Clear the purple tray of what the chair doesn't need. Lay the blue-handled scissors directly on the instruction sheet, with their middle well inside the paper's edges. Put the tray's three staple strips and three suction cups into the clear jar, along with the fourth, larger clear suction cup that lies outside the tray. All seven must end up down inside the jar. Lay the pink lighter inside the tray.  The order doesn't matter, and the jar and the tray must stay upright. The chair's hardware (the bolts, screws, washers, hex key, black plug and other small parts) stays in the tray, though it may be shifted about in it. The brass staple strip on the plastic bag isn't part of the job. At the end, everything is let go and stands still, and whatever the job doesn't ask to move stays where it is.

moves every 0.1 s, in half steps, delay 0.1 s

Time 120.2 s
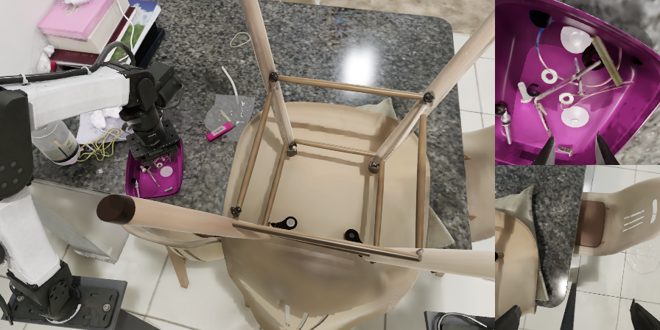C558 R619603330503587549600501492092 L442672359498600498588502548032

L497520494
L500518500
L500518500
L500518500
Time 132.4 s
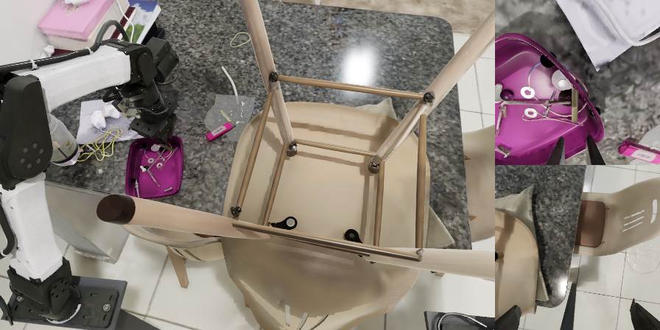C558 R619603330503587549600501492092 L442669375502600504546496589016

L511510493
L509510493
L509510493
L509510493
L507508495
L503504496
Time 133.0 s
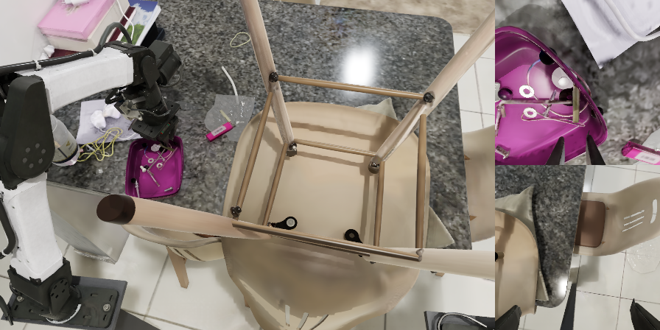C558 R619603330503587549600501492092 L443670374501600502546497589016

L502502498
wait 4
L500512498
L498522496500504500500
L495526495
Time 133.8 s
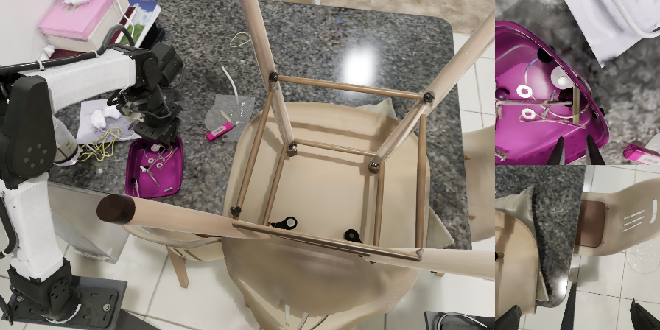C558 R619603330503587549600501492092 L443671374501600503546497589016

L495524495
L498520498
L498518500
L500518502
